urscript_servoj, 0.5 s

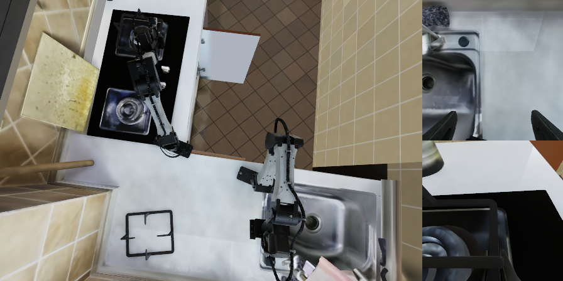R joints -144 131 81 20 18 12, -516 -541 64, -85 -23 -47, -25 97 -2, 14. L joints 15 51 58 -67 0 0, 201 285 214, 47 14 -87, 27 -96 0, 83. Camera 53 3 1070, -14 -6 -99, -38 92 0
servoj([-2.5140, 2.2907, 1.4224, 0.3470, 0.3216, 0.2106]) # right
rq_move(217) # right
servoj([0.2654, 0.8852, 1.0052, -1.1750, -0.0019, -0.0032]) # left
rq_move(30) # left

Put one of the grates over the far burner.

servoj([-2.5151, 2.3358, 1.3957, 0.3626, 0.3303, 0.2110]) # right
rq_move(255) # right
rq_move(27) # left
